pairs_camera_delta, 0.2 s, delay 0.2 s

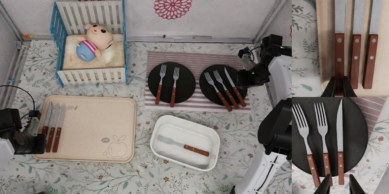R 387 -51 893, -7 29 96, 97 -19 13, 32. L -392 175 829, -2 23 97, 100 3 1, 14. Camera 858, 3 -45 -89

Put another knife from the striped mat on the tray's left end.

R: position x=+0 y=-2 z=-1 rotation rx=+0.5 ry=+0.1 rz=+0.0 grip=+1 | L: position x=+0 y=+0 z=+0 rotation rx=+0.2 ry=-0.1 rz=+0.0 grip=+12
